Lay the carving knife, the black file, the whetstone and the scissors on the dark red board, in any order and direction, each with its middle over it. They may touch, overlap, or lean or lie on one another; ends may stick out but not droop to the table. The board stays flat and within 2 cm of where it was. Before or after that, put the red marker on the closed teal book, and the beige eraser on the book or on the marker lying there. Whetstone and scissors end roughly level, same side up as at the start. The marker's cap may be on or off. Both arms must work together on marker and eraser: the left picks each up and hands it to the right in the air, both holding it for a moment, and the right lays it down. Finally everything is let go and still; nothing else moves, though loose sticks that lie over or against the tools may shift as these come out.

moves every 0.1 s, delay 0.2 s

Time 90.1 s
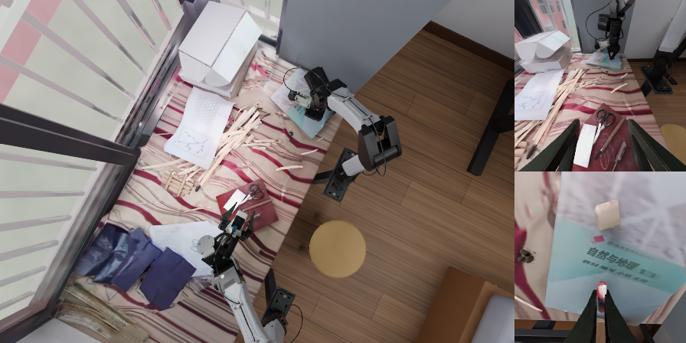C586 R554772331494600504541499591011 L491737235539540583590502456065

R509511496498500496508
R508509496498500496500
R504503499499500497500
R501497503
R501484503
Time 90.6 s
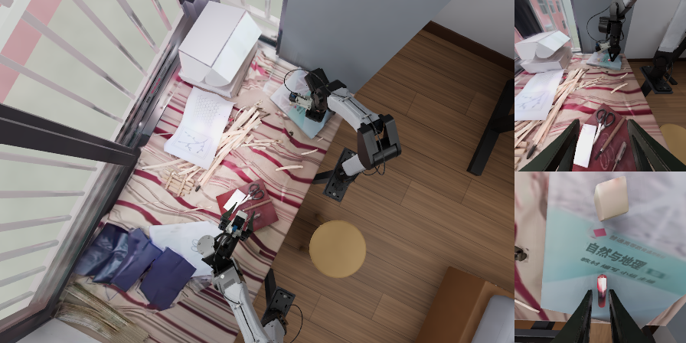C586 R555774331496600502541500591024 L491737235539540583590502456065

R500472506
R498457508
R495447511505500502500
R495451510507500503500
R494457511508500504500
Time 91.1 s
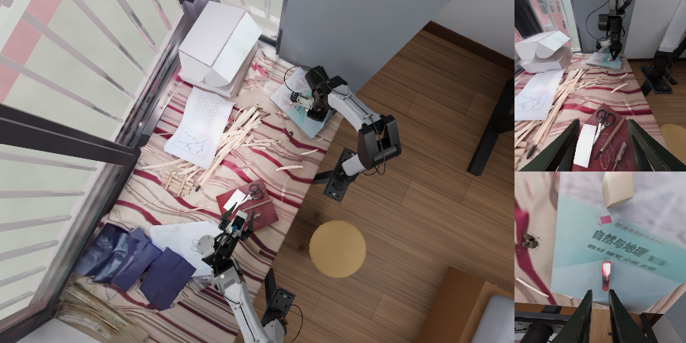C586 R557769328501600496541504591024 L491737235539540583590502456065

R495470509507500504500
R495479508506500503500
R496483508505500503500
R496483508505500503500
R495483508505500503500
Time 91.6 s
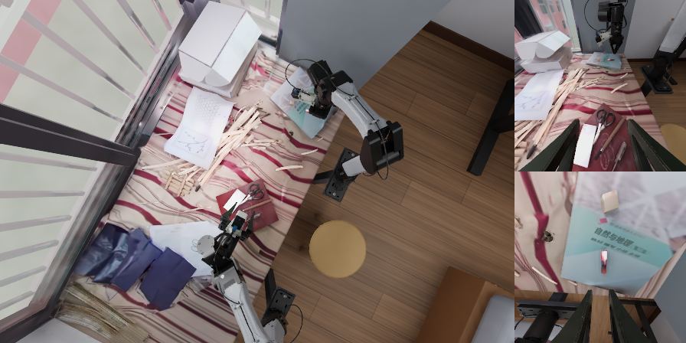C586 R557761329500600498541502591024 L491737235539540583590502456065

R495483508505500503500
R496486506505500503500
R498491503503500502500
R499496501
hold
hold
